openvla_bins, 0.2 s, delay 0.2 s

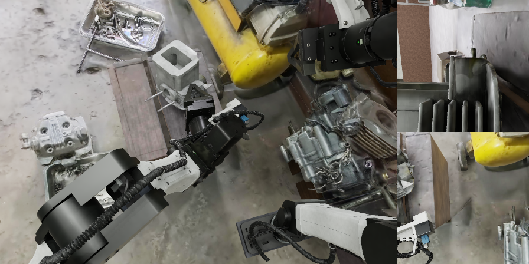R 208 -139 509, -25 -12 96, 96 -19 22, 94. L -12 -88 718, -20 -78 59, -1 60 80, 55. Camera 1025, 13 -35 -93

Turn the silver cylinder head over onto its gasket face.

128 128 128 128 128 128 255 129 128 127 129 129 127 50
